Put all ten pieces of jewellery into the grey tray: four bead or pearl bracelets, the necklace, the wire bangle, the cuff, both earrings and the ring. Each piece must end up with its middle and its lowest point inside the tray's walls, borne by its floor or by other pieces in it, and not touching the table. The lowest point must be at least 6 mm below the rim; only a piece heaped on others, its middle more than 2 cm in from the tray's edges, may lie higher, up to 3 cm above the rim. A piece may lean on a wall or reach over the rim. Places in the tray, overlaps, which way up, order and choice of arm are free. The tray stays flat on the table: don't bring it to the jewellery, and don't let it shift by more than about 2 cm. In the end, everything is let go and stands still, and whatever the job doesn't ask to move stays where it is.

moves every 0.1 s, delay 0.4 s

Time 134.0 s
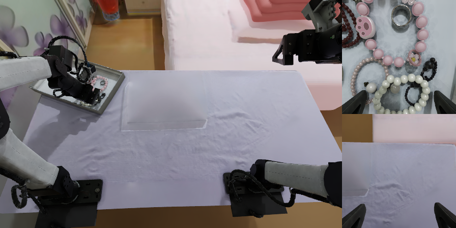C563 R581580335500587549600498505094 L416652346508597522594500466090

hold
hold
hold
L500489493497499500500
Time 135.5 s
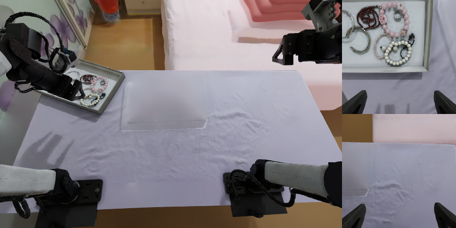C563 R581580335500587549600498505094 L414624332508596525594501466090

L496498490495500502500
L497499492495500502500
L497499492495499502500
L497499492496499502500
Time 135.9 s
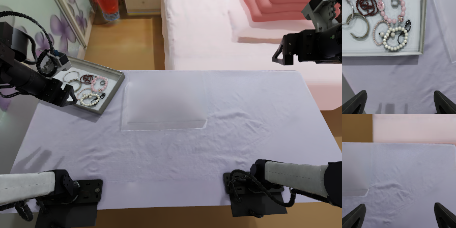C563 R581580335500587549600498505094 L412619324508597523594500466090

L497499494496499502500
L497500496497499502500
L498500498
L498502499
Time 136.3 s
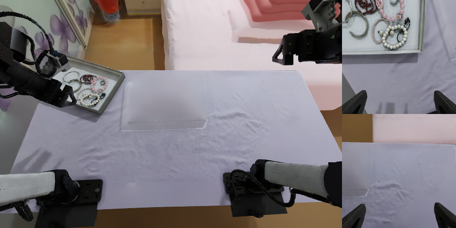C563 R581580335500587549600498505094 L412618323508597521594500465090

L499503500
L500502500
L500502501
L501502501
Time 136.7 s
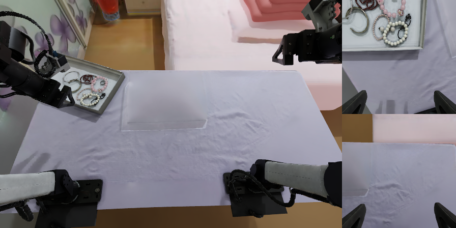C563 R581580335500587549600498505094 L411617322506598519594501466090

L501502501
L501502501
L500502501
hold
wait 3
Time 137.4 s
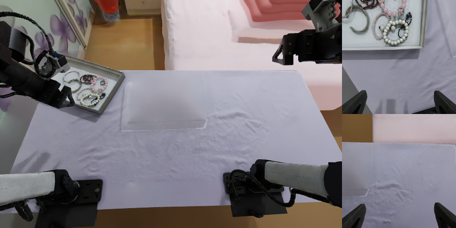C563 R581580335500587549600498505094 L411618322506598519594501466090

hold
hold
hold
hold
